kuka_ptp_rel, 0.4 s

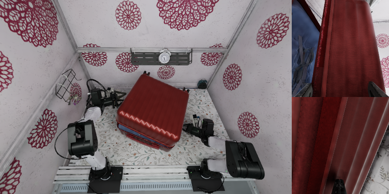R joints -5 78 16 22 -54 38, 273 -192 91, 52 77 -37, 8 -47 -88, 0. L joints 9 97 62 6 70 -60, 416 208 246, 44 -89 -15, 1 -16 99, 74. Camera -128 71 891, 65 -2 -76, -1 -100 1

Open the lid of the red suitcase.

R: PTP_REL {A1 -15.09, A2 -8.39, A3 3.49, A4 -24.03, A5 -1.26, A6 -14.46}
L: PTP_REL {A1 2.21, A2 3.13, A3 -5.26, A4 8.58, A5 -0.15, A6 -2.56}
L: GRIP(0.0)
